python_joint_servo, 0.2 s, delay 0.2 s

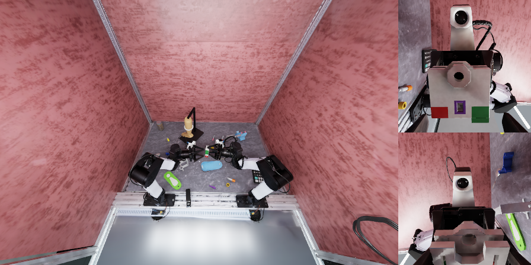R joints 26 93 32 57 -54 91, 281 -20 187, 18 98 -6, -8 -4 -100, 63. L joints -25 94 28 69 60 -97, 257 28 194, 9 -100 2, 8 3 100, 74. Camera -130 52 873, 64 0 -77, 1 -100 1
right.servo_j([0.449, 1.621, 0.559, 0.991, -0.940, 1.591])
right.gripper.move(0.063)
left.servo_j([-0.429, 1.638, 0.482, 1.199, 1.052, -1.696])
left.gripper.move(0.074)

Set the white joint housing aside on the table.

right.gripper.move(0.022)
left.servo_j([-0.379, 1.610, 0.436, 1.205, 1.101, -1.697])
